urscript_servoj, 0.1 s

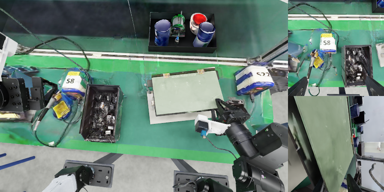R joints -21 53 23 -6 -33 -97, 295 -242 144, 83 27 -48, 52 -9 85, 36. L joints 14 77 98 -84 6 12, 273 278 313, 47 0 -88, 0 -100 0, 95. Camera 186 -17 626, 25 6 -97, 8 -100 -4
servoj([-0.3660, 0.9252, 0.4091, -0.0994, -0.5750, -1.6949]) # right
rq_move(159) # right
servoj([0.2438, 1.3411, 1.7153, -1.4720, 0.1073, 0.2085]) # left
rq_move(0) # left

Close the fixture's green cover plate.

servoj([-0.3687, 0.9260, 0.4134, -0.0993, -0.5830, -1.6941]) # right
rq_move(158) # right
